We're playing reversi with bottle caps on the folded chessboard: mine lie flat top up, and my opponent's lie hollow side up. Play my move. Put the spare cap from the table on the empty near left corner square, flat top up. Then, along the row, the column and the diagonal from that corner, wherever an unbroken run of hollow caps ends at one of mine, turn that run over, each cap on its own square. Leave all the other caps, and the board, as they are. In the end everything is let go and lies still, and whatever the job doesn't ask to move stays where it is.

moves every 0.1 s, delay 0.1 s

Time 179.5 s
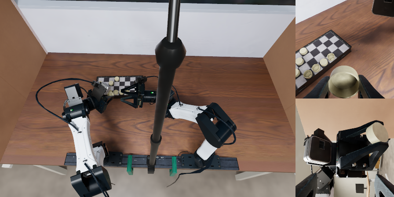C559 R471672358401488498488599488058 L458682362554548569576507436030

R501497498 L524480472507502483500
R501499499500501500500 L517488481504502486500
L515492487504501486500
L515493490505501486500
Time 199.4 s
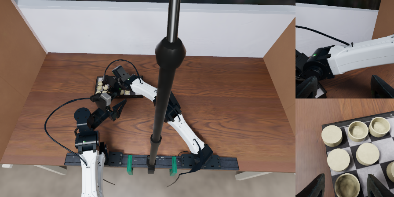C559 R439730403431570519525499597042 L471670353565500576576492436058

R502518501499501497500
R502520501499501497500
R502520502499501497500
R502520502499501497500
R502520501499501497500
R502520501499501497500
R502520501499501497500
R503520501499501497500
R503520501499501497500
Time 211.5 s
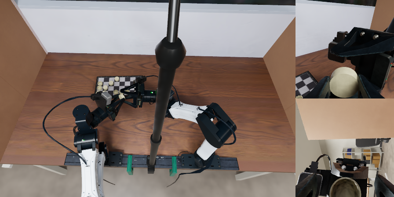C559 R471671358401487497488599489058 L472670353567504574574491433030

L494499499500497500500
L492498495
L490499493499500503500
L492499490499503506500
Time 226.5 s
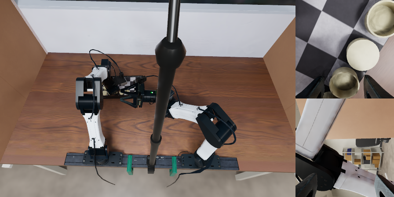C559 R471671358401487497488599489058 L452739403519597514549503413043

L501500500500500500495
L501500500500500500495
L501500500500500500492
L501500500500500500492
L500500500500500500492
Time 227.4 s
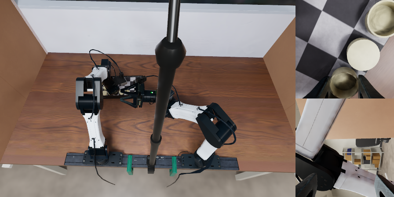C559 R471671358401487497488599489058 L452739403519597514549503413030

L500491502503500500506
L500481504505500500500
L501471506508500500500
L501462508511500500500
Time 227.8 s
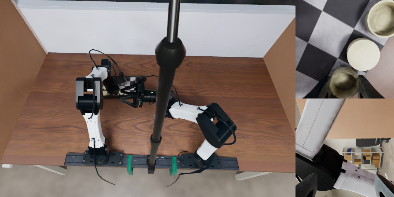C559 R471671358401487497488599489058 L452739403519597514549503413030

L501455509514500500500
L501455509514500499500
L503458502515498493500
L505461496516497488500
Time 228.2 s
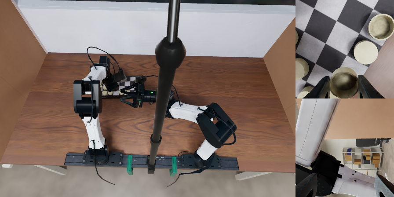C559 R471671358401487497488599489058 L452730405519595525549513414030

L508459484516496482500
L510455476515496479500
L514453471514496478500
L516453471513497479500
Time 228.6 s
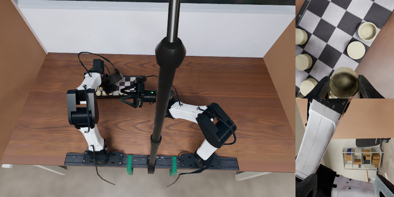C559 R471671358401487497488599489058 L452722399531587538554517418030

L516456472512497481500
L515457471511497481500
L514457470511497482500
L514458471511498482500
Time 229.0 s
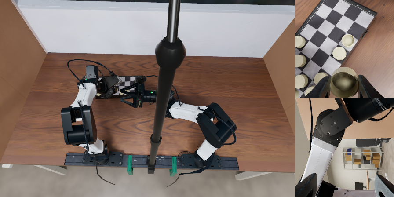C559 R471671358401487497488599489058 L455712389543577548560516421030

L514458471511498482500
L514458469511498482500
R500500500500499500500 L514460469510498482500
L515460468510498482500
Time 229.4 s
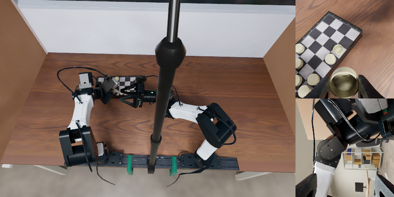C559 R471671358401487497488599489058 L458701380551564557564515425030

R500500500500498500500 L515461466509499481500
R500500500500497500500 L515463466508499482500
R499500500500497500500 L515463465508499482500
R499500500500496500500 L515464464508499481500
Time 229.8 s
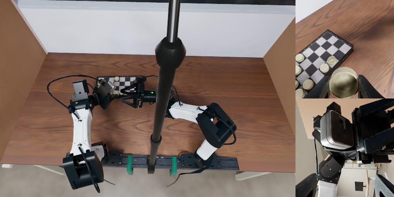C559 R471671357401487495488599489058 L460691370558550565569513429030

R499500502500497500500 L514465465507500482500
R499499502 L516465465508500481500
R500499502500498501500 L517468468508500481500
L516471470507501482500
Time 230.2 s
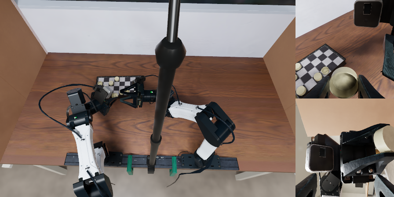C559 R471671357401487492488599489058 L463681360562534571573509432030

R500501501500498500500 L512478479504501486500
L512483484503501485500
L512484486505500485500
L512484484504500484500
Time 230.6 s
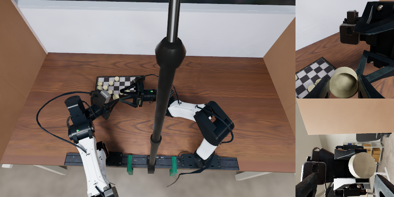C559 R471671357401487490488599488058 L465673355564519574574507433030

L510490487500501486500
L510494492501500483500
L511495496504499482500
L509498496501499482500
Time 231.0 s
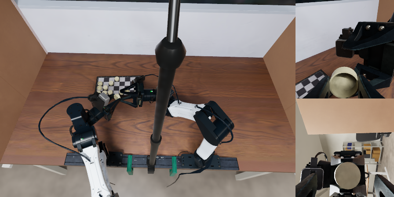C559 R471671357401487490488599488058 L468669352566505575575506434030

L504501502497497483500
L502500505498496485500
L502499505500496487500
L499499504499495491500
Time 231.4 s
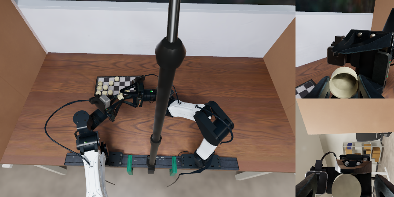C559 R471671357401487490488599489058 L471670352568494573573497432030

L498498504499495494500
L498496502500496497500
L498497501501497498500
L498497500501498498500
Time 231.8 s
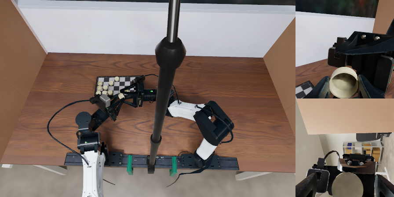C559 R471671357401487490488599489058 L471670354565492575575492434030

L499497499
L499498499
L499497498
L500498498
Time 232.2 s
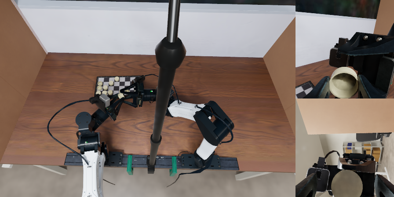C559 R471671357401487490488599489058 L471670354565491576575491435030

L500497498
hold
hold
hold
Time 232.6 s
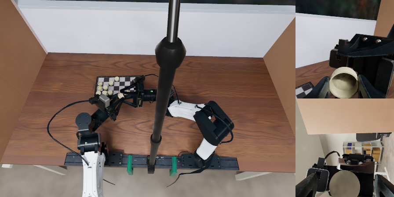C559 R471671357401487490488599489058 L471669354564490576576491435030

R500500500500499500495
R500500500500499500495
R500500500500499500492
R500500500500500500492
R500500500500500500492
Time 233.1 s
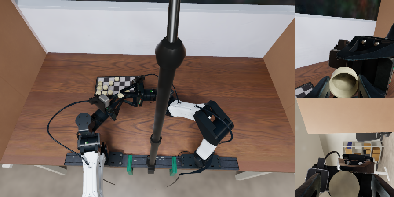C559 R471671357401487490488599489049 L471669354564490576576491435030

R500500500500500500492
R500500500500500500492
R500500500500500500492
R500500500500500500492
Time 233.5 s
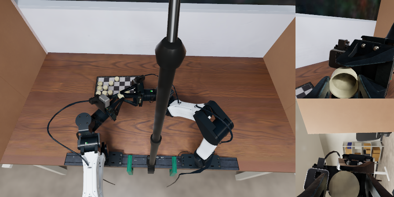C559 R471671357401486490488599489037 L471669354564490576576491435030

R500500500500500500492
R500500500500500500492
R500501500500500500492
R500501500500500500495
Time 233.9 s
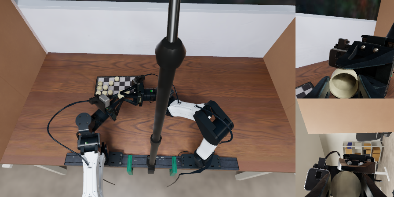C559 R471670357401486490487599489029 L471670354564490576576491435030

R500501500499500500495
R500501500500500500506
hold
hold
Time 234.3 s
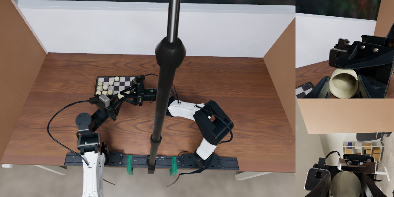C559 R471670357402486490487599489029 L471670354564490576576491435030

hold
L500500500500500500529
L500500500500500500529
L500500500500500500515
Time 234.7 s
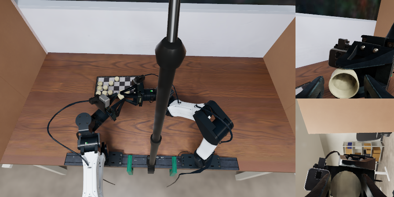C559 R471670357402486490487599489029 L471670354564490576576491435050

hold
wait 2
R503501503
R506502506
R507505511504499497500
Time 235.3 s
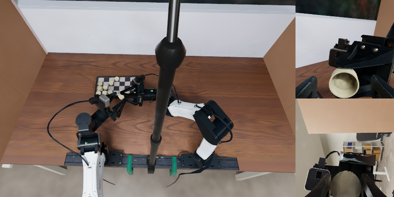C559 R471670358402486490487599490029 L471670354564490576576491435058

R506508513508498495500
R502512516515496493500
R499513517522495493500
R495517519527494493500
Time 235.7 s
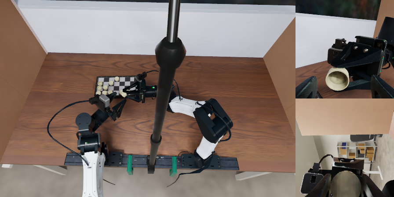C559 R473675364401494489495600493029 L471670354564490576576491435058

R491519520530493494500
R488520520533492495500
R486521520534492496500
R485520520536492497500
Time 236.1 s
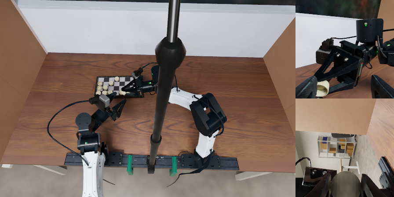C559 R470684371402511483509599510029 L471670354564490576576491435058

R484520522536492497500
R484521523536492496500
R483522525536492496500
R482523526536493496500
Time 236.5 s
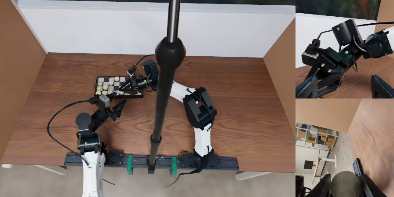C559 R465692378406525479517592535029 L471670354564490576576491435058

R481525527535494495500
R482527527533494494500
R481528526532494492500
R480529524532493492500
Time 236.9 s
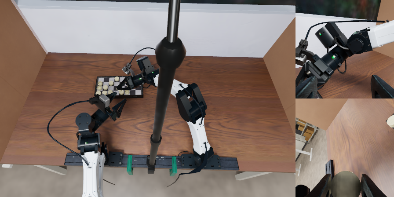C559 R461700388410539482521577560029 L471670354564490576576491435058

R479529522531493491500
R479530522530493491500
R479531522529493490500
R481532521528494489500
